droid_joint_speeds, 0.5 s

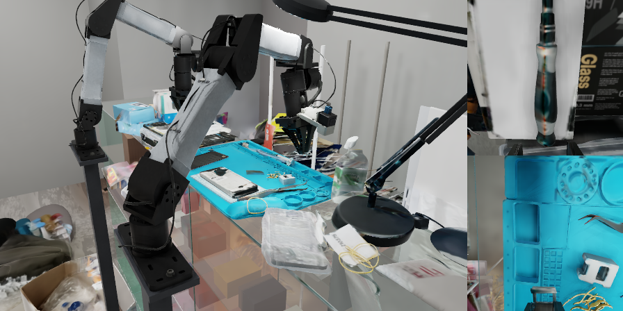R joints 20 136 124 -80 14 108, 442 -187 79, 7 -23 -97, -100 -5 -6, 14. L joints -4 103 78 -66 0 -5, 322 290 88, -2 1 -100, 3 -100 -1, 33. Camera -141 -825 371, 48 81 -34, 86 -51 0

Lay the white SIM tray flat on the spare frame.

[0.14, -0.53, -0.83, 0.37, 0.01, -0.20, 0.88, 0.00, 0.00, 0.00, 0.00, 0.00, 0.00, 0.64]
